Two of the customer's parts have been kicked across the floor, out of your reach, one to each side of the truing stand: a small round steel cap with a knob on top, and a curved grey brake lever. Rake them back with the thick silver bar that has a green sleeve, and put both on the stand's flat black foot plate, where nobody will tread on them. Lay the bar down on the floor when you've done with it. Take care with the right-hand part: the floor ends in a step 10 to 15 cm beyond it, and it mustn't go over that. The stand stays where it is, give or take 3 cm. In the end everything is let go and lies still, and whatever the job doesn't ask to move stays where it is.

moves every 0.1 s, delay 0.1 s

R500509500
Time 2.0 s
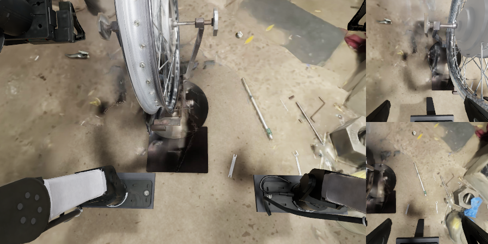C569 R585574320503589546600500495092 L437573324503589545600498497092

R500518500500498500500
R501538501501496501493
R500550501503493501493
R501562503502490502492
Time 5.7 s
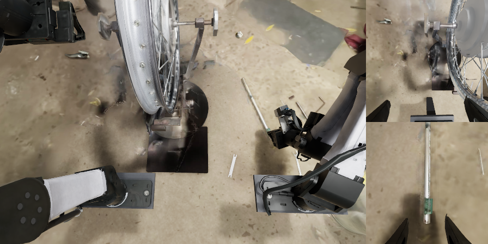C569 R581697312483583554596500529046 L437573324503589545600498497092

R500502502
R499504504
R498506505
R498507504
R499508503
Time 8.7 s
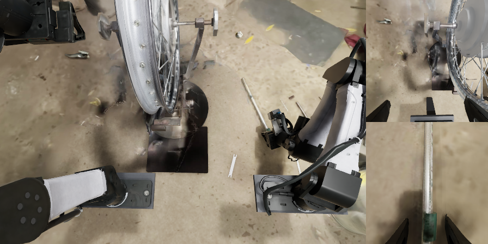C569 R580711316482582555595501530035 L437573324503589545600498497092

R500500499500500500460
R501500499500500500477
R500501499500500500482
R501501499500500500482
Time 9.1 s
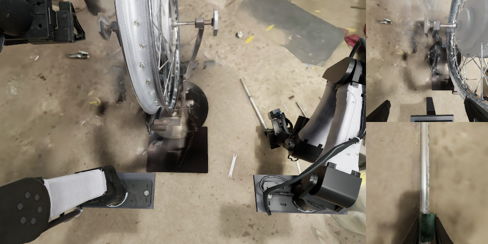C569 R580711316482581555596501529019 L437573324503589545600498497092

R500501499500500500482
R500495499
R500490499
R502476505
R503462510501499499490
R508453527504498496490
R511450545509497494490
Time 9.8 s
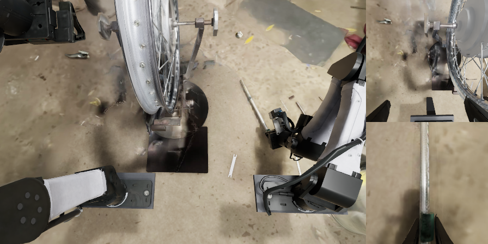C569 R580706314482585550596503529019 L437573324503589545600498497092

R514452565513495493490
R516457574514495492490
R518464584516494490490
R519466590517494489490
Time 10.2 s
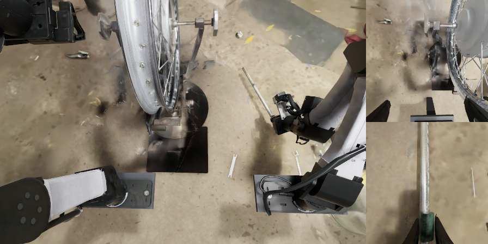C569 R585697331486583554594494533019 L437573324503589545600498497092

R519471592517494489490
R519473592517494488490
R518479593517494487490
R516490587515495487490
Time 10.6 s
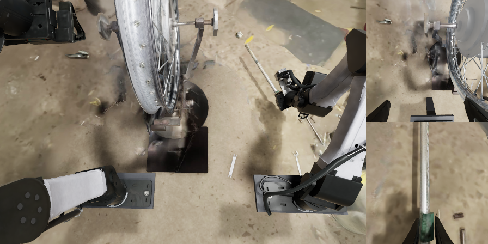C569 R594692363494575566590475536019 L437573324503589545600498497092

R513501578511495488490
R513504575510495488490
R514498578512495487490
R514492581514495487490
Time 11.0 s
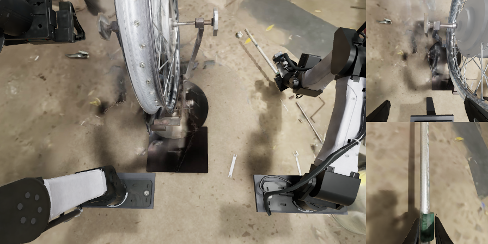C569 R599699385500571571584462538019 L437573324503589545600498497092

R513487576514495488490
R511485568513495489490
R509483556511496491490
R506481548510497493490
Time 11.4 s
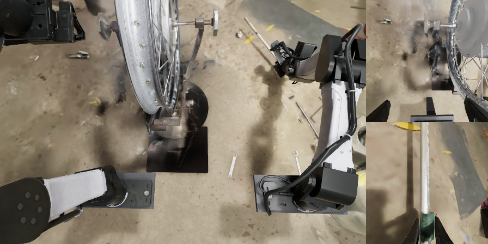C569 R604701403504565576578450538019 L437573324503589545600498497092

R504479538508497495490
R502478531508498496490
R500477524507498497490
R499479519506499499490
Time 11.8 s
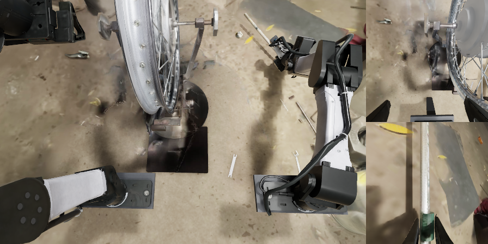C569 R606700408506563577576447538019 L437573324503589545600498497092

R498480516506499499490
R498480515506499500490
R498480515506499500490
R498480515506499500490
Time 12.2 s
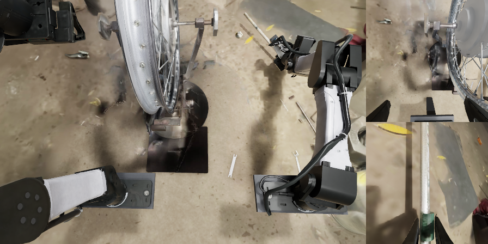C569 R606700408506563577575446538019 L437573324503589545600498497092

R498481514505499500490
R498485511504499500490
R499489507503500500490
R500492504
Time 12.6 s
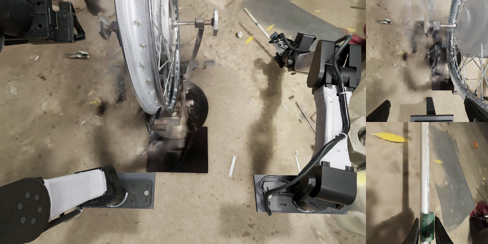C569 R605697411506560579575445537019 L437573324503589545600498497092

R500494503
R501495502
R501495502
R500495502
R500495502
R501495502
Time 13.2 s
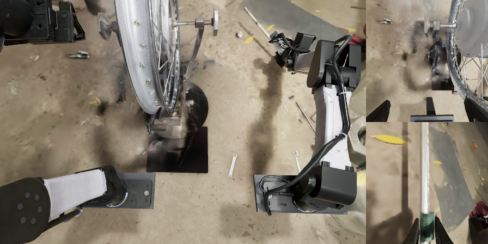C569 R605697411506560580575445536019 L437573324503589545600498497092

R501495502
R500495502
R500495502
R500496502
R500496502
R501496502
R501496502
R500496502
R500496502
R501500501500500500490
R501503502498499499490
R501512501495499497490
R500522500493499495490
R500534496491500493490
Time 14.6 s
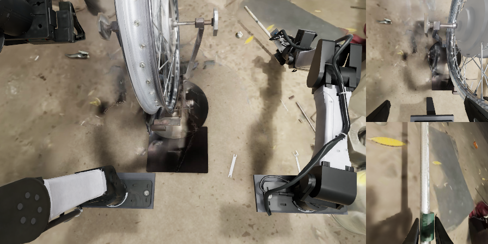C569 R606694414506561579574444537019 L437573324503589545600498497092

R499550489488500492490
R499563481486500492490
R500566476486501493490
R501558477488501494490
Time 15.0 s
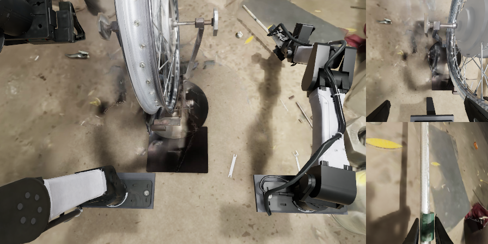C569 R605698416508565576571443541019 L437573324503589545600498497092

R502546481491501495490
R502535485493501496490
R501532485494501497490
R500533483494501498490
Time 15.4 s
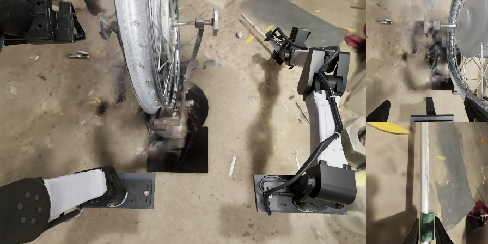C569 R606701416511566574570442542019 L437573324503589545600498497092

R500536481493500498490
R499536481493500498490
R499534483494500498490
R499525487495500499490
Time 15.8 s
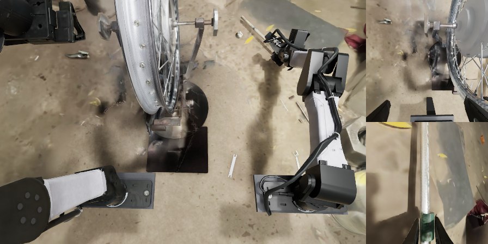C569 R606707413511569571569443544019 L437573324503589545600498497092

R500512493
R500506496
R500506496
R500506496
R500506496
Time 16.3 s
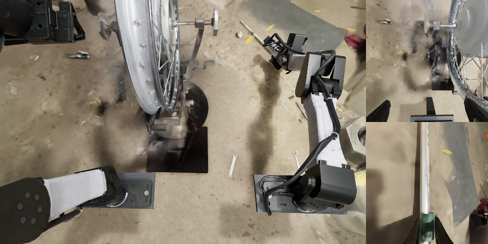C569 R606708412511569571570443544019 L437573324503589545600498497092

R500506496
R499506496
R499506496
R499506496
R499506496
R499505496
R500505496
R499505496
R500505496
R499505496
R500505497
R499505496
R500505497
R497505495
R495505494
R489505490
R483502487498499500490
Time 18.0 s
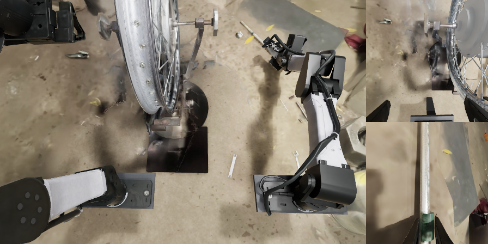C569 R605709411512568572569442543019 L437573324503589545600498497092

R478498488497495499490
R475498488497491500490
R476498493497484499490
R476498497497477499490
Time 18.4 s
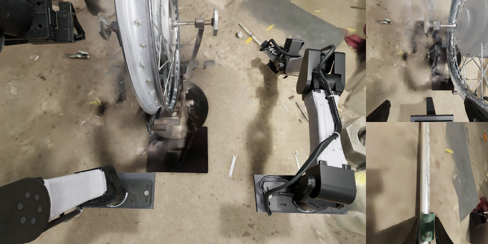C569 R603709408512568572568441544019 L437573324503589545600498497092

R476498500497471500490
R477498502497467500490
R477498502499466500490
R476500501501466500490
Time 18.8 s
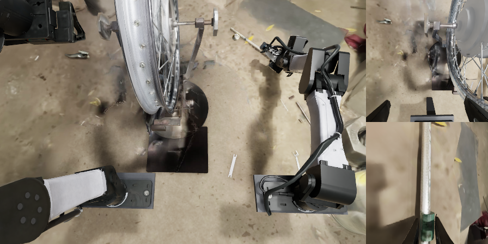C569 R600709409494573568554445564019 L437573324503589545600498497092

R476500496501469500490
R477499494502472500490
R478498491503474500490
R481499489502476501490
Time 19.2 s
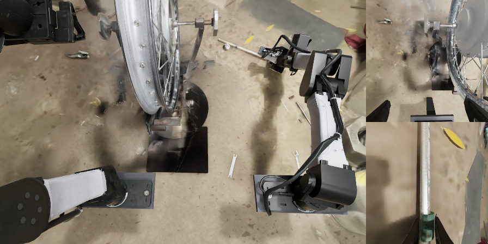C569 R595710407480574565537444574019 L437573324503589545600498497092

R483499486500478502490
R484499484499480502490
R485499481497483503490
R486499478493485504490
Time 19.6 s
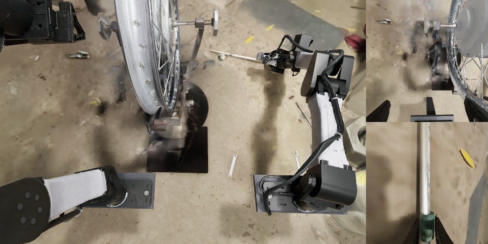C569 R592710403468574559521445581019 L437573324503589545600498497092

R487499475490488504490
R489499476490491504490
R492499479491494503490
R494498482491496503490
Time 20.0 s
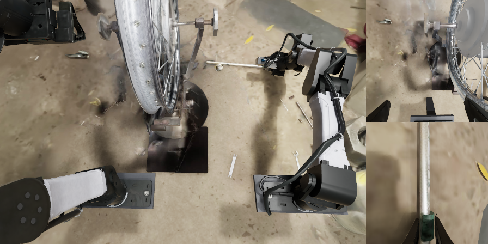C569 R588710396460579546512455588019 L437573324503589545600498497092

R496498486493498503490
R498498491495500502490
R500498495496502502490
R500498495496502502490
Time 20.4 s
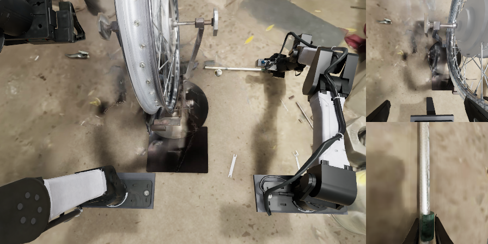C569 R587710393457581541508458591019 L437573324503589545600498497092

R500498496496503502490
R500498497497503502490
R501498498497503502490
R501498498497503502490
R501498498497503502490
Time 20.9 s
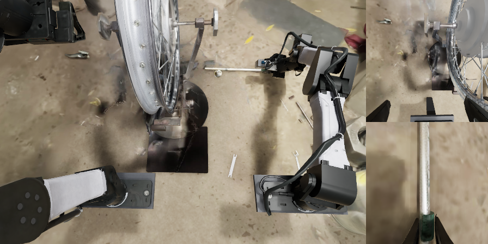C569 R586710393457581540508459591019 L437573324503589545600498497092

R501498499498503502490
R501498500498503502490
R501498499498503502490
R501496502500504502490
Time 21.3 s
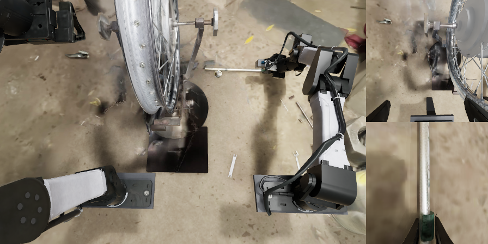C569 R586710392457581539508460591019 L437573324503589545600498497092

R502496505501504502490
R503491509503504504490
R504486514505505505490
R504473513504504505490
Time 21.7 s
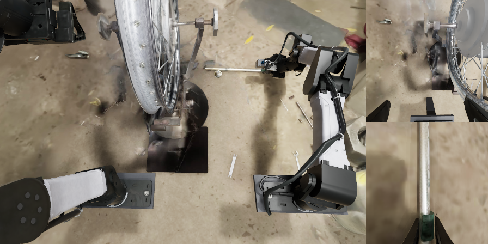C569 R586710393457581540510460591019 L437573324503589545600498497092

R504461511501504506490
R505451499498502506490
R507441493497501505490
R509438484499500503490 L500507499500503500500
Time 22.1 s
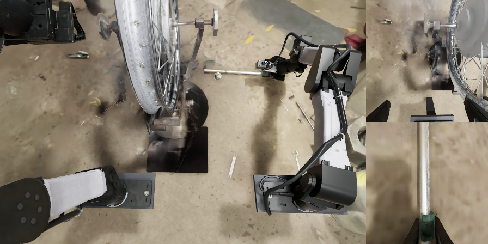C569 R584710383454584529512473596019 L437573324503589545600498497092

R512437480503498500490 L500514498500505500500
R510440472505496498490 L500535494501513500493
R507447467506494497490 L500551490503519499493
R498454464505492497490 L500564485502525499491
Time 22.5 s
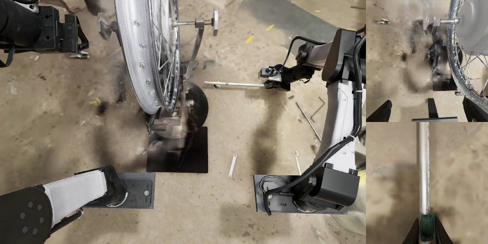C569 R583702359454588514508488599019 L436587322507589545599498487084

R492459463505490498490 L501569485503530498494
R483462466505489498490 L500571485504532498492
R477464468506489498490 L500571486505533498495
R465466473507488499490 L500569486506533498493
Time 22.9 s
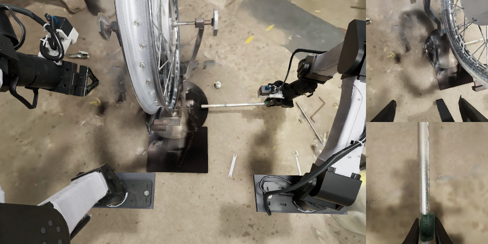C569 R576699336455589501496497600019 L432613317520589542593497463074

R456469476506487500490 L500568486507533497494
R448473480506488501490 L502571485506533496492
R443477483505489501490 L504571484506533496494
R437480490505491502490 L507570483507533497492
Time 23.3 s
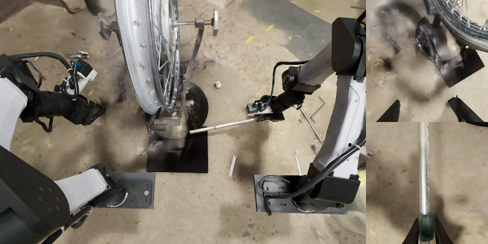C569 R560697321457590490479501598019 L430635312533587536580494441065

R433482495504494504490 L510569482508532497494
R429483502504498505490 L516568479508531497492
R426484506503500506490 L521566477507530496495
R428484512502503508490 L528562475506528497492
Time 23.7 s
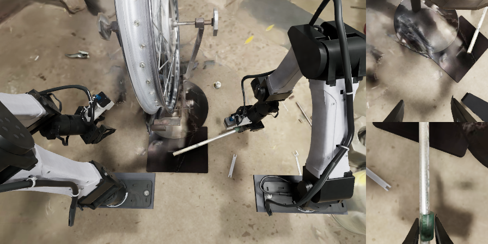C569 R540698313462591482466504594019 L432660306544585528559495420055

R431484515502504509490 L532558474506527497494
R439486521502506510490 L534547476505523496494
R444487522502506510490 L533539479504520496500
R456489520501506510490 L527525485504515497500
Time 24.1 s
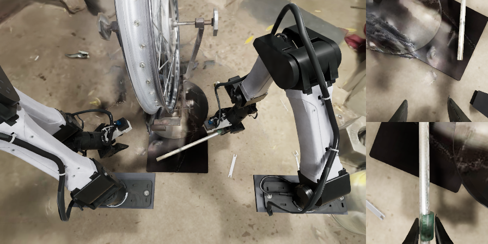C569 R524697313462591481465505594019 L441680298551584519537499407046

R465489517501505510490 L522515489502510497500
R473488518502505510490 L514506494502506497500
R476487519503504510490 L510502497501503497500
R477486519503503510490 L507500498501502497500
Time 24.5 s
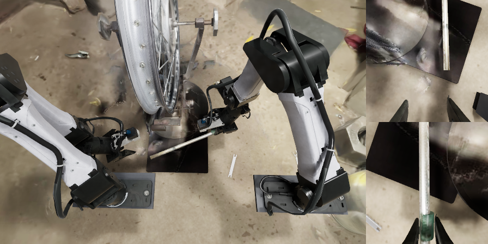C569 R521698313462590481468507595019 L443683296552584517532500405046

R477486518503502510490 L507499498501501497500
R478486519503501510490 L507499498501501497500
R478486518503501510490 L507499498501501497500
R481488515503501509490 L506500499501501497500
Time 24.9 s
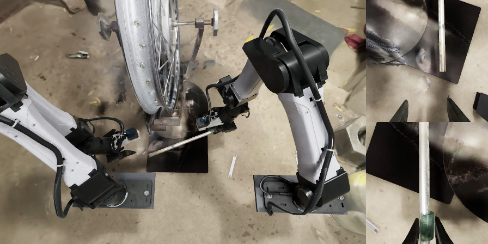C569 R519697315459590482469504595019 L444683296552583517531500405046

R487490508501501507490 L504500500
R492492505501501504490 L502499500
R495494505
R497495505
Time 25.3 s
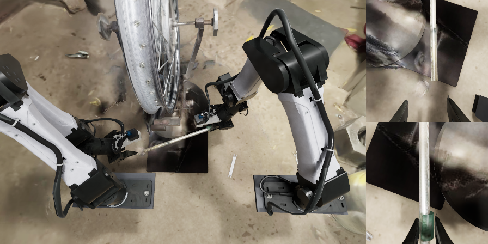C569 R516696316455587483470503595019 L445683296554582517530500405046

R498495505
R499496504
R499496504
R499496504
R499496503
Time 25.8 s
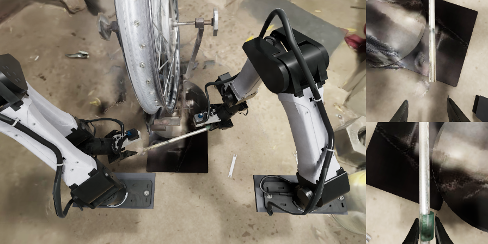C569 R516695317454587484470502595019 L445683296554582517530500405046

R500498502
hold
hold
hold
